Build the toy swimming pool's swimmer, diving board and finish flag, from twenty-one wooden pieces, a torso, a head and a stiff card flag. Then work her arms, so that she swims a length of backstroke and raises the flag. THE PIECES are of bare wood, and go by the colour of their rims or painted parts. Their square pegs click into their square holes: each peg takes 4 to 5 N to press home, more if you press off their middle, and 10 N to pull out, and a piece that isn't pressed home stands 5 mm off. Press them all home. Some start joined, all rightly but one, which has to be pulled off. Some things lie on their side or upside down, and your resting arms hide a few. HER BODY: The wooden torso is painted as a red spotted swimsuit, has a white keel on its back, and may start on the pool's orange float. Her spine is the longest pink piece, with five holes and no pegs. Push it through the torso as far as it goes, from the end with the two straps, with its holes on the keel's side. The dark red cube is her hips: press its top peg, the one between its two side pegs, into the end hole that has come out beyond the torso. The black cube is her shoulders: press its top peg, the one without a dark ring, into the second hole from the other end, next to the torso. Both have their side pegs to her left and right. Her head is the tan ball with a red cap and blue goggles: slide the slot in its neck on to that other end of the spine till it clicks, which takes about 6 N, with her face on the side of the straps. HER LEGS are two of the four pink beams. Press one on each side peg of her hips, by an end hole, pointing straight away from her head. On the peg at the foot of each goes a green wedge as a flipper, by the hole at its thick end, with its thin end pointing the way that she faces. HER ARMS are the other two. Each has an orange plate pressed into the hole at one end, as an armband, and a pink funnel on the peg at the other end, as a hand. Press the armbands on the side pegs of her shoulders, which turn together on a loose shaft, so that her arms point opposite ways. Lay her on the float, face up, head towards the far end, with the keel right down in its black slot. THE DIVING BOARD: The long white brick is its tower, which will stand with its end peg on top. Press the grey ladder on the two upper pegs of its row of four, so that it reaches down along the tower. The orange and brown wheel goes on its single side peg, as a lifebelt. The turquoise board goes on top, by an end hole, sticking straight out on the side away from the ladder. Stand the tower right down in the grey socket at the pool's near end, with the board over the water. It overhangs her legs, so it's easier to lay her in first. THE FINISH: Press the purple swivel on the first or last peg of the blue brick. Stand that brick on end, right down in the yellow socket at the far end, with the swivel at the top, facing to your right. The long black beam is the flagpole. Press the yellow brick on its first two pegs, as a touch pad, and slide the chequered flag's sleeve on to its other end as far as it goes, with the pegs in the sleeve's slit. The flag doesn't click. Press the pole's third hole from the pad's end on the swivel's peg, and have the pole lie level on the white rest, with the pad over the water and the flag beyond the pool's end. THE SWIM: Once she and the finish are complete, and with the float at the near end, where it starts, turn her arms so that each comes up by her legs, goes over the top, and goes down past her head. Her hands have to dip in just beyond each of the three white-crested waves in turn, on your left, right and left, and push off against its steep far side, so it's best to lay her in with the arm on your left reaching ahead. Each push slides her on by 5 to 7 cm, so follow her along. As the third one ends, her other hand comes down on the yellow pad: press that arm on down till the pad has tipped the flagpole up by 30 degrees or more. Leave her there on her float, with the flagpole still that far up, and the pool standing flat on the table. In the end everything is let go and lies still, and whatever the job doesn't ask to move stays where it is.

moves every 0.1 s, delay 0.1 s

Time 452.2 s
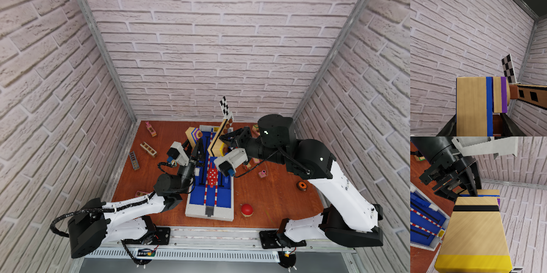C551 R510612332428547551461412527031 L491623346528456585583466455043

R487500503503498499490 L508510497498499503490
R490500504 L507510499498499504490
R491499505 L507508500499499504490
R490499505 L506506500499499504490
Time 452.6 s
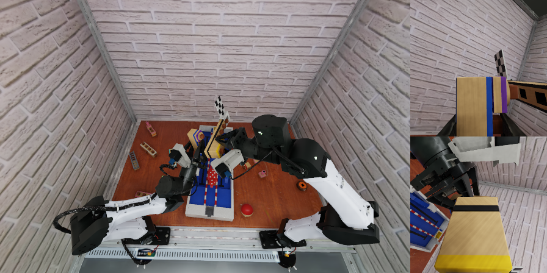C551 R508613332428548551459412525031 L492624345528457586583466456043

R489500505 L507505499499499504490
R491500504 L506504499499499503490
R493499503 L504504500
R494498502 L503504501499499503490
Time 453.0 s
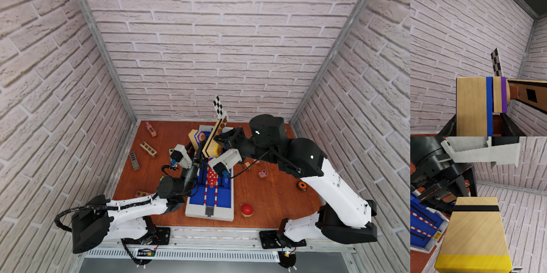C551 R506613333428548551459412525031 L493624345528457586583466456043

R494498502 L503505501499500503490
R495499502 L504505501499500503490
R495498502 L504505501499500503490
R495499502 L504505501499500503490
R495499502 L504505501499500503490
R495499502 L504505501499500503490
R495499503 L504504501499500503490
R495499502 L503504501499500503490
R495499502 L502503501
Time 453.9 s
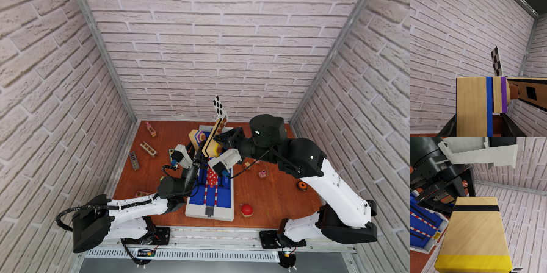C551 R506613333428547551460412524031 L493624345528457586583466456043

R496499502 L502503501
R496499502 L502503501
R496499502 L502503500
R497499502 L502502500
R497498501 L502502500
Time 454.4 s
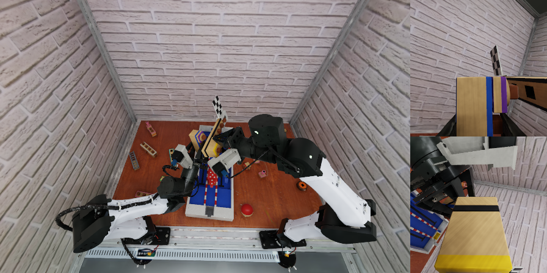C551 R506613333428547551459412524031 L494625345528458586584467457043

R497499502
R497498502
R497499501
R497499501
R497499502
R497499502
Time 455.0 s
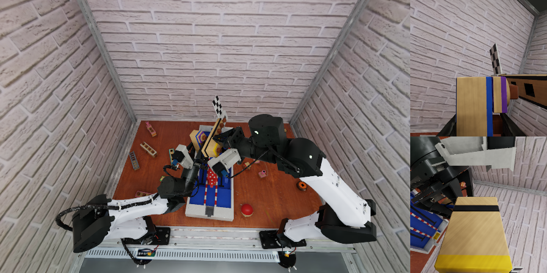C551 R506613333428547551459412524031 L494625345528458586584468457043

R497499501
R497499501
R497499501
R495500502505498498490
R493501502510496496490
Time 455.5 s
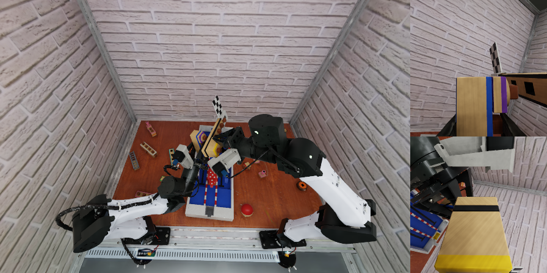C551 R506613333428547551459412524031 L494625345529459586584468457043

R491502503509497497490
R490504504507498498490
R494499503504499500490
R496497503
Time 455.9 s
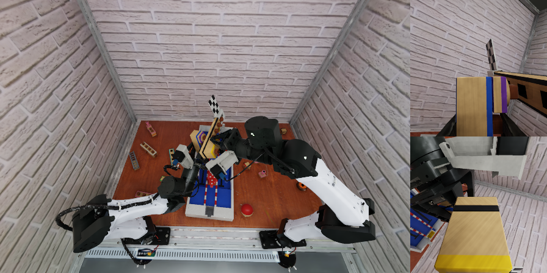C551 R503614334428546552455412517031 L494625345529459586584468457043

R497497502
R498498501
R498499501
R498499501
R498499501
R498499501
R498499501
R498499501
R498499501
R498499501
R498499501
R498500501
R498500501
R498500501
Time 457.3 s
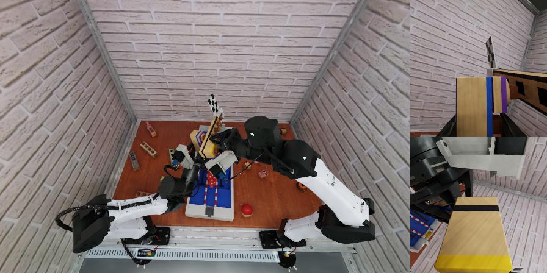C551 R503613334428545552456412515031 L494625345529459586584468457043

R498500501
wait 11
R499501500
R497502501 L500500500501501500490
R495504501499500499490 L502499499
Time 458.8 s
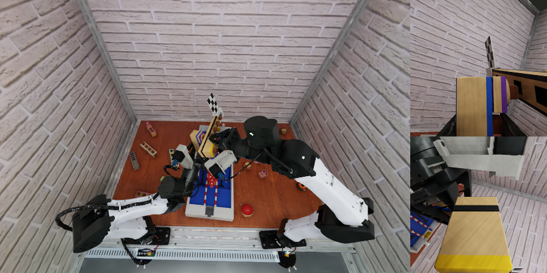C551 R502613334428545553456411515031 L494625345529459586584468457043

R493507501 L504498497502503501490
R493509501498499498490 L505497497502503501490
R494508500 L507497495503504501490
R494509500498499498490 L508497495503505502490
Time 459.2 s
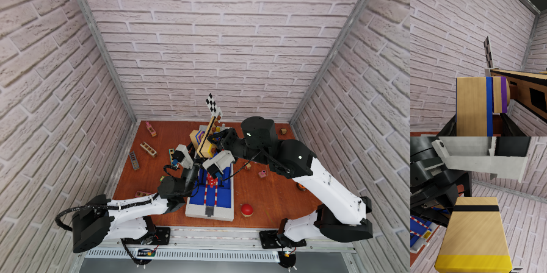C551 R501614334428545553455412515031 L494625345528459587584468457043

R493509500498498498490 L509496495503505502490
R494509500498499498490 L509497495503505502490
R494510500498499498490 L509497495503505502490
R494509499498499498490 L508497495503505502490
R495509499498499498490 L508497496503504502490
R495511497497498498490 L507497496503504501490
R495514495497498498490 L506496497503504501490
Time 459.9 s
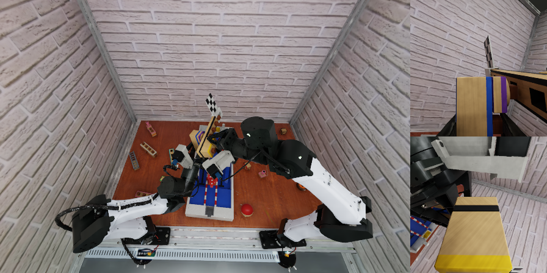C551 R501614334428545553455412515031 L494625345528458587584467457043

R495517493496497497490 L505495497503503500490
R495521490495496496490 L504494497503503500490
R496522488494496495490 L504492496503504499490
R497524486493495494490 L503491496504504499490
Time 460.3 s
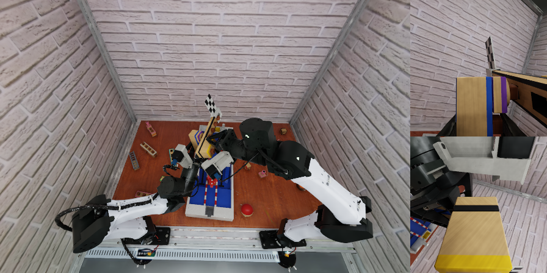C551 R500615334428544554456411514031 L493625345526459587585467459043

R497526486492495493490 L503490496504504498490
R498527485491494492490 L501489496504503497490
R498528485491494492490 L501489496504503497490
R498528485491494492490 L501489496504503497490
R497529486493497494490 L502489496504503498490
R495529486495499496490 L502489496504503498490
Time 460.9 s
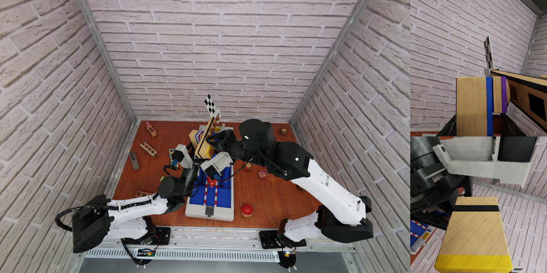C551 R500615334428544554456411514031 L493625345527459587585467458043

R494528488498502499490 L503490496504503498490
R493527489499503501490 L504490496504504498490
R493525490500504502490 L504491495504504499490
R494523492501505503490 L505492495504504499490
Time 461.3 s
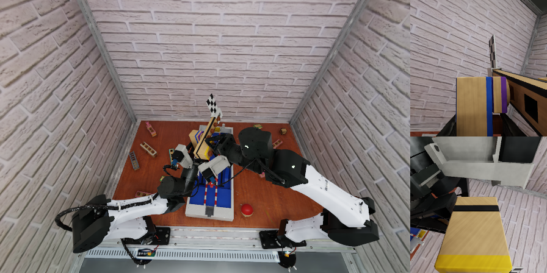C551 R499616334430534562463408510031 L493625345527459587585467458043

R495519494499503502490 L507493495504505500490
R496515496497501500490 L509494494504505501490
R493515497496499498490 L512494493504507502490
R491515498496499498490 L516494491505509503490
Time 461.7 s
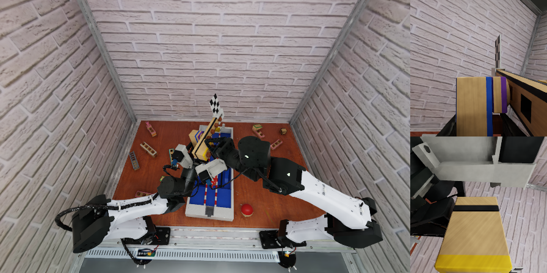C551 R499616334431529567468406508031 L493625345527459587585467458043

R489519498495498497490 L519493489506510504490
R487522498495497496490 L521493487506511504490
R486524497494496496490 L522492486507512504490
R485526496494496495490 L524492485508513505490
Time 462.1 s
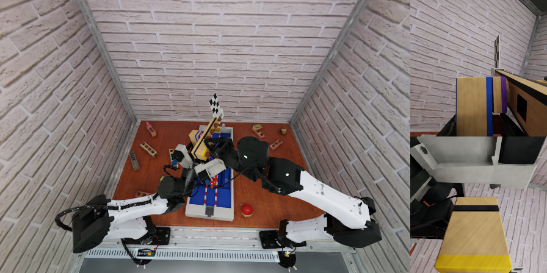C551 R498617334431528567468405508031 L493625345527458587584467458043

R485529496493495494490 L525491484508514505490
R484530496493495494490 L526491484508514506490
R484532496493495493490 L527491483508515506490
R483533495493494493490 L529490482509515506490
R483533495493494493490 L529491482509515506490
R483533495493495493490 L528490482509515506490
R483533495493495493490 L528490482509515506490
R483533495493495493490 L529490482509515506490
R483533495493494493490 L529491482509515506490
R483533495493494493490 L528491482509515506490
R483533495493494493490 L529491482509515506490
R483533495493494493490 L529491482509515506490
R483533495493494493490 L529491482509515506490
R483533495493494493490 L529491482509515506490
R487522497495496495490 L521494488507511505490
R492511498497497497490 L514497493505507504490
R492511498497497497490 L514498493504507504490
R497504499498499499490 L506499497503503502490
R501498499499500500490 L499501501501500501490
R503495500499500501490 L496501503500498500490
R506492500500501502490 L492503505499496499490
R508489500500502502490 L490504505498495498490
R510487500500502503490 L487504507498494497490
R511485500501502503490 L485505507497493497490
R511485501501502503490 L486505507497493497490
R510486500501502503490 L487505507498494497490
R509488500500502503490 L489504505498495498490
R507490500500501502490 L492503504499496498490
R505493500 L495502503499497499490
R504494500499500501490 L496502502500498499490
R504494500 L496502502
R504494499 L495502503
R504494500 L495503503
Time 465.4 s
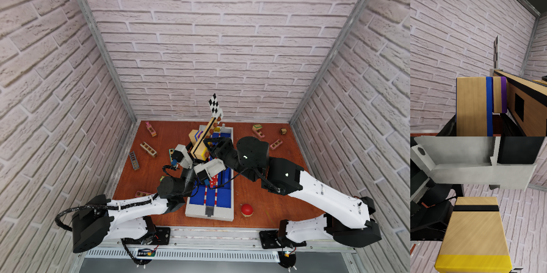C551 R498616334431528567469405507031 L493624345527458586584467458043

R504494500 L495503503
R504494500 L495503503
R505494500 L496503503
R505494500 L496503503
R504495500 L496504503
R504495500 L496504504
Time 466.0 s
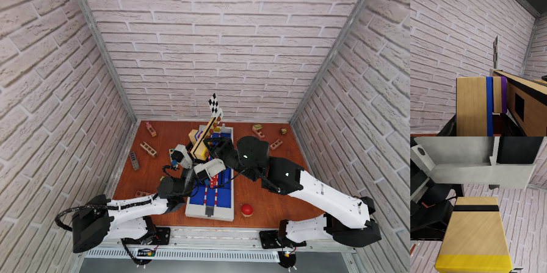C551 R498616334431528567469405507031 L493624345527457586584467457043

R505495500 L496504504
R505495500 L496504504
R505495500 L496504504
R504495500 L496504504
R505495500 L496504503
R504496500 L496504503
R504496501 L496504503
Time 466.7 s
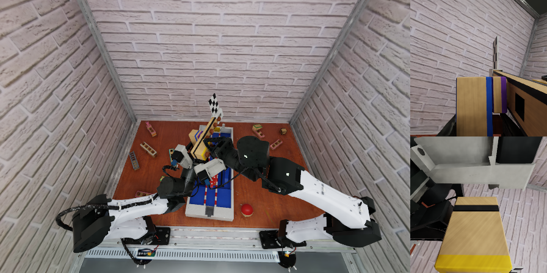C551 R498616334431528566468405507031 L493624345527457586584467457043

R504496501 L496504503
R504496500 L496504503
R504496500 L496504503
R504496500 L496504503
R504496501 L496504503
R504496500 L497504503
R504496500 L497504503
R504496500 L497504502
R504496500 L497504502
R504495500 L497504502
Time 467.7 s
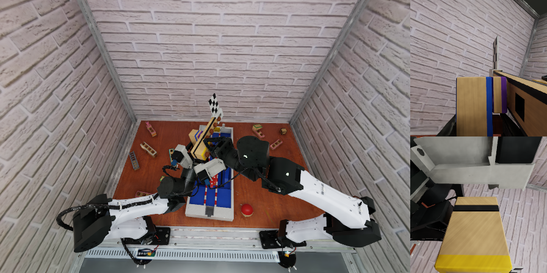C551 R498616334431528566468405507031 L493624345527456586584467457043

R503497500 L499503501499499501490
R502497500 L501503500499500501490
R501499501 L503503499499501502490
R500499501500500501490 L505503499500502502490
R500500500 L503502500503500500490
R500501499500500500490 L500500502506497497490
L502502503507497498490
L503503503506497499490
L503504503505497501490
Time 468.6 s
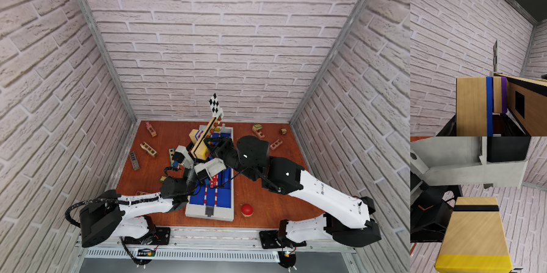C551 R498616334432529567468406508031 L494624346523451584583466456043

L503504502503497502490
L503504502501498503490
L502503501500498503490
L502503501499499503490
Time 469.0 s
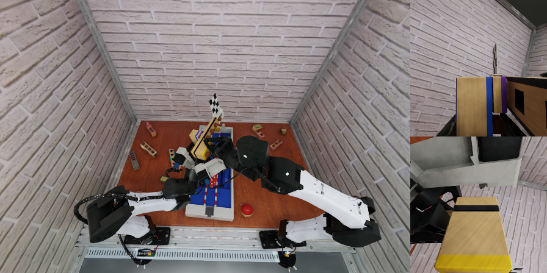C551 R498616334432529567468406508031 L494624346522448582583466457043

L502503501499499503490
L502503501499499503490
L502503501499499503490
L502503502499499503490
L503503501499499503490
L503504501499499503490
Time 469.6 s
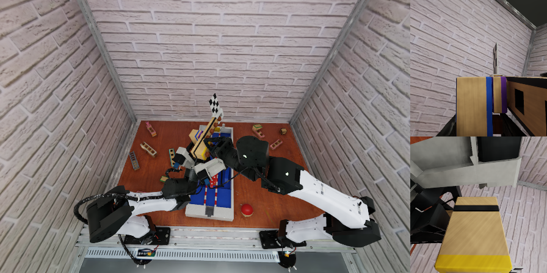C551 R498616334432529567468406508031 L494624346521448582584466457043

L503504501499499503490
L503504501499500503490
L504504501499500503490
L504504501499500503490
L504504501499500503490
L504504501499500503490
L504504501499500503490
L504504501499500503490
L504504501
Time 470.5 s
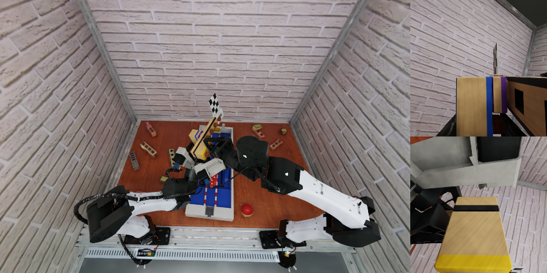C551 R498616334432528567468405508031 L494624346521448583584467457043

L504504501
L503504501
L503503501
L503503501
L503503501
L503503501
L503503501499500502514
L503503501499500502511
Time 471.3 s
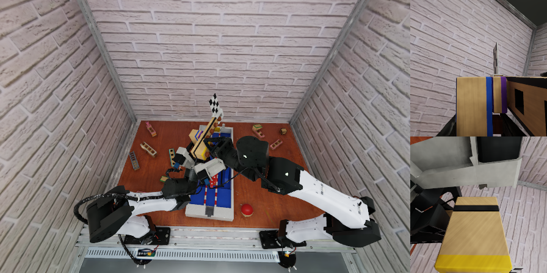C551 R498616334432529567468406508031 L494624346521448583584467458043

L503503501499500502510
L504500499
R499500502 L504500498
R499500502 L503500498
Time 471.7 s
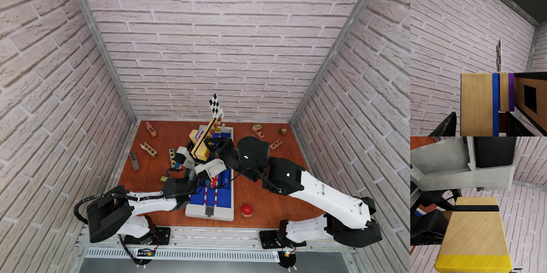C551 R498616334431529567468405508031 L494625347521449584585467459054

R499500502 L508517491498502507500
R499500502 L514535483494502513500
R499499502 L514538482494502515500
R499498503 L511529485496501513500
R501502510501500501490 L505511491500500507500
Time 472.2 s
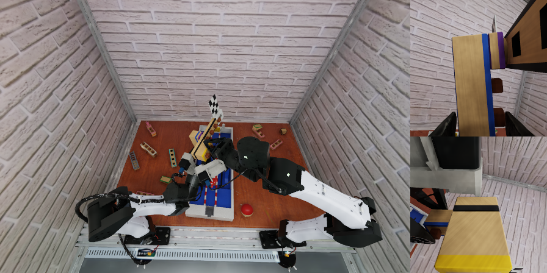C551 R498616333431529566468406508031 L496636344526459587589476462054

R503507518501499502490 L503503492501501503500
R508519535501497503490 L503500492502503502500
R512527550502495505490 L504499493502503501500
R513531557503492506490 L501493495504503500500
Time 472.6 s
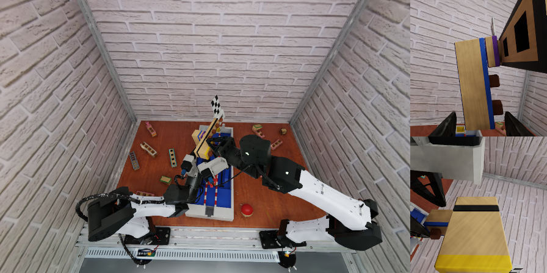C551 R503623342431530566469406511031 L496638344526461588591480465054

R509529556504488508490 L498487497505502499500
R505523553506485510490 L497485511505501504500
R503521553507484510490 L497483524504499509500
R501528555506484509490 L498489538499500517500
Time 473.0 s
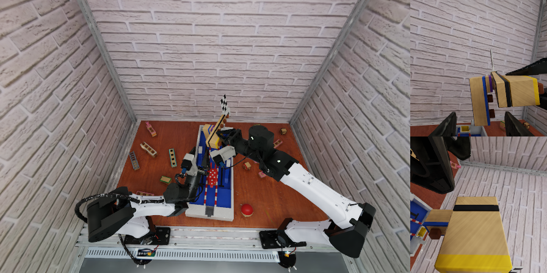C551 R511634361427525564475404510031 L493638349522462590594484470054

R503533556506484508490 L504499543494502523500
R505534555506484508490 L501515544486504527500
R508532555506485508490 L499527544481505528500
R509531555506485508490 L490535538476506525500
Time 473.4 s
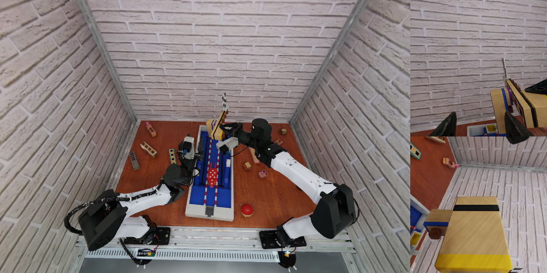C551 R516647381420520557481402509031 L487640366520477595598505480054

R511531555506486507490 L483538533473506522500
R512528556507486508490 L474540522469506517500
R514524557508487509490 L468540513467505514500
R515524557507487509490 L463540500465504509500
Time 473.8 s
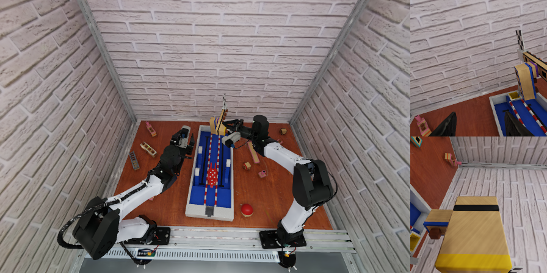C551 R521660399414514549487401506031 L473653378516511598596522482054

R517528557505488508490 L460540490464503505500
R517531554504488507490 L459539477463502500500
R518534550502489506490 L460536467463501496500
R515535539501490505490 L470528461467501493500
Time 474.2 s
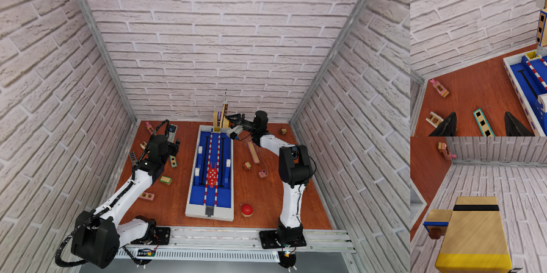C551 R527669418409505542494400500031 L453665376507547588595523481054

R513536530499492504490 L478521459471501491500
R508535518499494503490 L490513462478501490500
R506535511498496502490 L495508466482501489500
R505533506498497501490 L501501473488501490500
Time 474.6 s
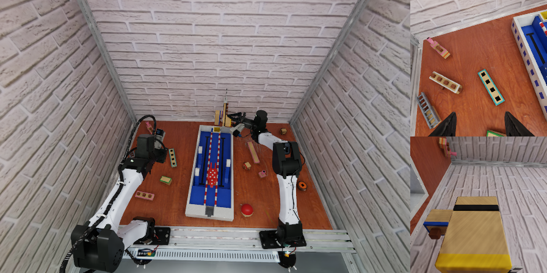C551 R530676426407501537498400499031 L443673365504570571597513481054

R506532505 L502496479492501490500
R505530505 L505492485495501491500
R505529505 L506490489497501492500
R505528506 L507488493500501492500
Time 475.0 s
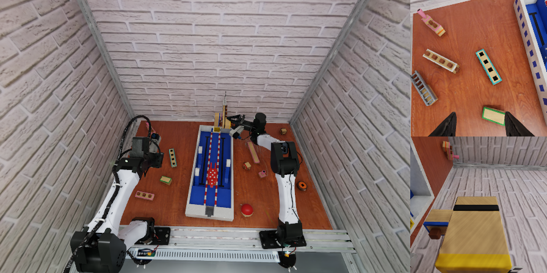C551 R529680425406500535499400497031 L440676359505578562598507482054

R506528506497501499490 L508488496501501493500
R506528506496501499490 L507487498502501493500
R506528506496501499490 L508486499503502494500
R506527506496501499490 L508485501504502494500
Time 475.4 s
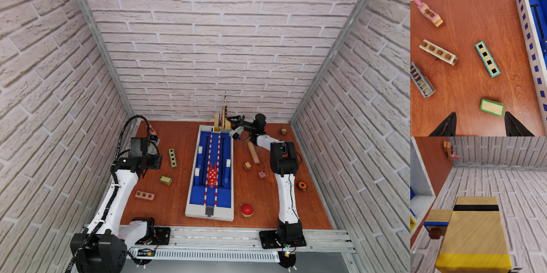C551 R529681425406500535499400497031 L439677356506581558599505484054

R506527506496501499490 L510485503505502494500
R506526506496501499490 L510484505506503495500
R506526505496501499490 L510483506507503495500
R506525505496501499490 L510483506507502495500
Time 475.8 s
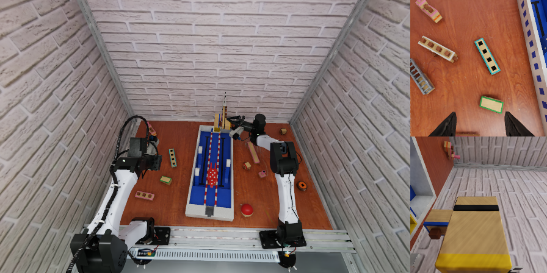C551 R529681425406500535499400497031 L439677355506582557599504484054

R506525505496501499490 L510483506507502495500
R506526506496501499490 L510483506507502495500
R506526506496501499490 L510484507507502495500
R506526506496501499490 L510484507507503495500
R506525505496501499490 L510484507507503495500
R506525505496501499490 L510484507507503495500
R504522504497501499490 L509484507507502495500
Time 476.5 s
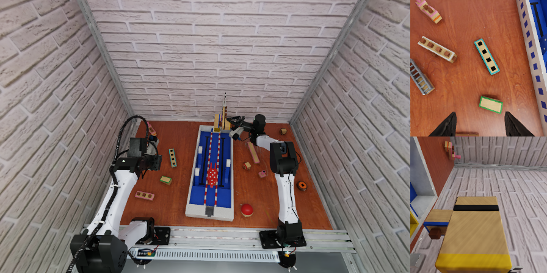C551 R529683426406500535499400498031 L439677355507582557599504484054

R504516504 L509484507507502496500
R505514504 L508485507506502496500
R504514504 L507486507506502497500
R504514504 L507487507506502497500
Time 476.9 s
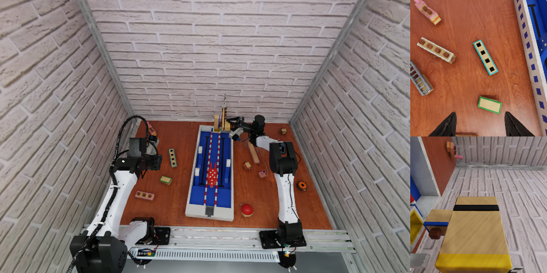C551 R529684426406501535499400498031 L440676355508581558599503483054

R504514504 L507488506505502497500
R504514504 L507488506505502497500
R504514504 L507488506505502497500
R504512503 L507488506505502497500
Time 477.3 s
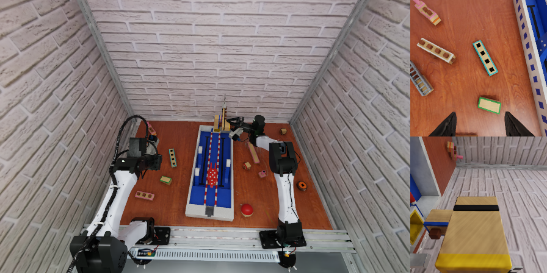C551 R529686426406501535499400499031 L440676355508581558599503483054

R504507503 L507488506505502497500
R503501502 L506489506505501497500
R502498501 L504492505504501498500
R501498501 L502495504503500499500
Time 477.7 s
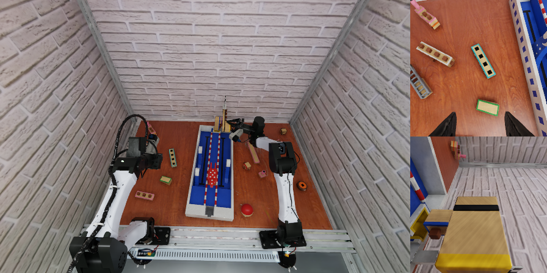C551 R530688426407502535498400500031 L441674356510579560598501482054

R501498501 L501497503
R500498501 L501497502
R501498501 L501497502
R501498501 L501497502
R502500501 L500498502
R503503502500501501490 L500498502
R503505502 L500498502
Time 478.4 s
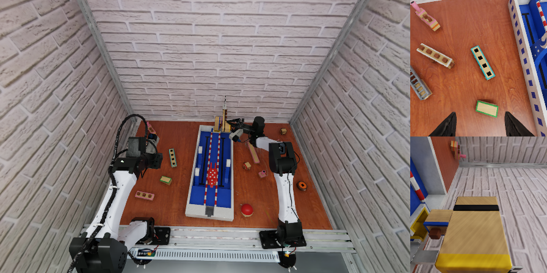C551 R530688426407502535498400500031 L441674356510579561598501482054

R503508502 L501498502
R502506501 L501498502
R502503501 L501498502
L500499502
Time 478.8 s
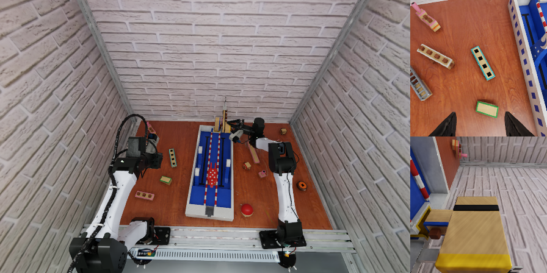C551 R531690427407501536498400499031 L441673356510579561598501482054

L500499501
L500499501
hold
hold
